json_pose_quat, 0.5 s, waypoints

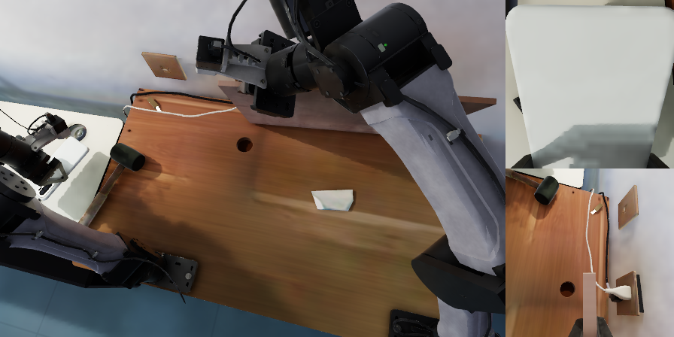R 312 123 310, 18 69 -70, 95 6 30, 9. L 166 613 69, -1 -2 -100, -33 -94 2, 76. Camera 54 7 712, 30 17 -94, 22 -97 -11
{"right": {"position": [0.312, 0.123, 0.310], "rotation": [0.168, -0.590, -0.708, -0.351], "gripper": 0.009}, "left": {"position": [0.166, 0.613, 0.069], "rotation": [0.008, 0.986, -0.167, -0.004], "gripper": 0.076}}

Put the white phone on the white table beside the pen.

{"right": {"position": [0.312, 0.124, 0.310], "gripper": 0.006}, "left": {"position": [0.129, 0.737, 0.027], "rotation": [0.018, 1.000, -0.013, 0.000], "gripper": 0.036}}
